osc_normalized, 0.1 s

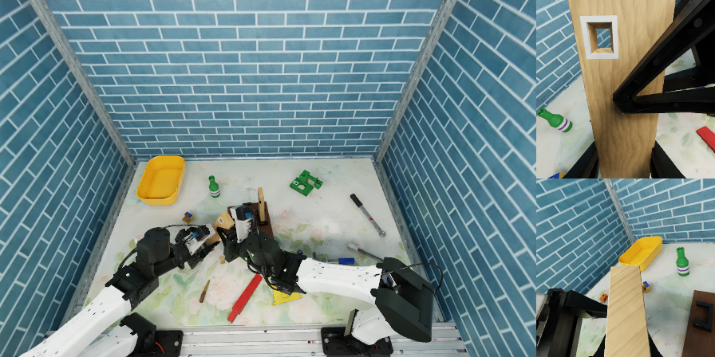R 247 78 240, 67 72 -19, 62 -68 -38, 16. L 246 115 196, 64 -67 -38, -77 -56 -29, 44. Camera -126 -45 914, 64 -1 -77, -2 -100 0

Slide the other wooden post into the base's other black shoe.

[-0.001, 0.000, -0.003, 0.000, 0.000, 0.000, 1.00, 0.000, 0.000, 0.000, 0.000, 0.000, 0.000, -0.22]
